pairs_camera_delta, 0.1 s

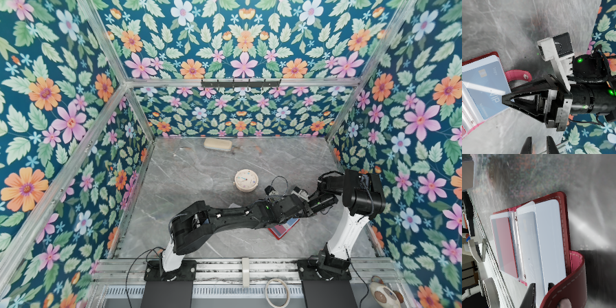R 307 295 899, -78 54 32, 53 29 80, 12. L 255 231 801, 58 8 81, 63 -68 -38, 14. Camera 911, 0 -62 -78

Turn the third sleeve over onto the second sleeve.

R: position x=+1 y=+1 z=+1 rotation rx=-0.1 ry=+0.1 rz=-1.9 grip=+1 | L: position x=-11 y=+23 z=+17 rotation rx=-0.6 ry=-2.2 rz=+4.1 grip=-1
